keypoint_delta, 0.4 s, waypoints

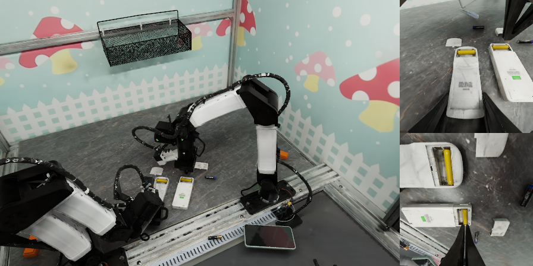R -54 709 647, -1 100 1, 17 0 99, 1. L -166 746 537, 13 56 82, 99 1 -16, 52. Camera 759, -1 63 78, 100 1 0

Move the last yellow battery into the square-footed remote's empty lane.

R390491487505503497510498530 L500500500460500507539501494
